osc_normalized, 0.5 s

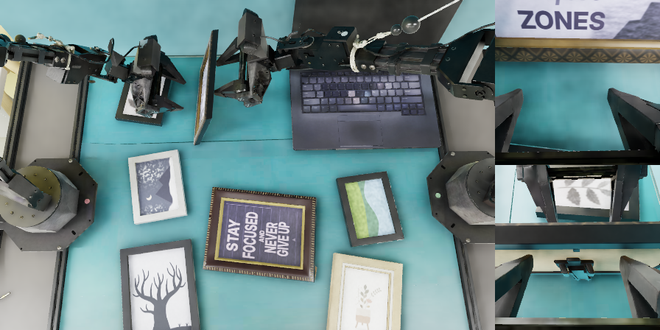R 250 90 127, 5 88 -48, 100 -6 -1, 65. L 262 188 33, -3 -75 -66, -100 4 0, 64. Camera -161 32 830, 29 0 -96, -2 -100 0

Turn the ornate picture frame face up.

[-0.008, -0.192, -0.140, -0.120, 0.001, 0.002, -1.00, -0.007, -0.103, -0.062, 0.050, 0.001, -0.004, -1.00]
